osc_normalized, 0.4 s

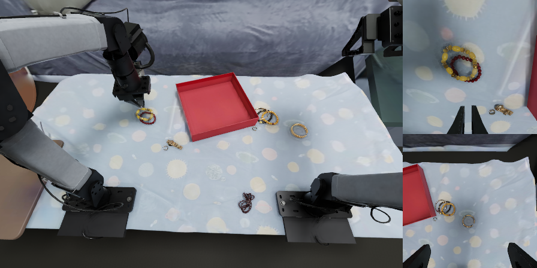R 272 -346 311, 48 2 -88, 2 -100 -1, 92. L 288 219 99, 1 -2 -100, 12 -99 2, 10. Camera -80 9 548, 50 1 -87, 2 -100 0

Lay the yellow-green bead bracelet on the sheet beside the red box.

[0.000, 0.000, 0.000, 0.000, 0.000, 0.000, -1.00, 0.035, -0.045, -0.166, 0.018, 0.031, -0.187, 0.40]
